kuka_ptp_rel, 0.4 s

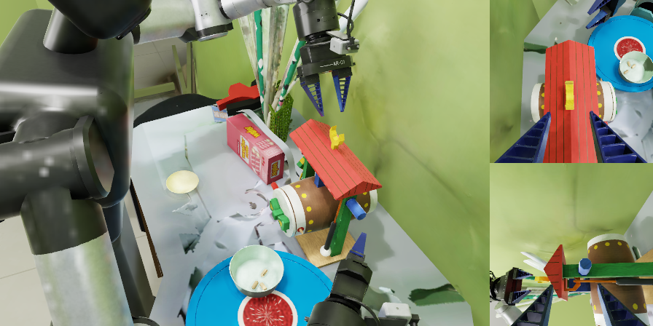R joints -17 -38 -1 -70 -133 62 -101, 472 -210 233, 65 76 0, 0 0 -100, 52. L joints -81 48 -35 -73 97 86 128, 485 45 376, 10 -61 -78, -99 -15 -1, 46. Camera 169 -611 851, 14 73 -67, 98 -19 0

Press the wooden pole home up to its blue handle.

END
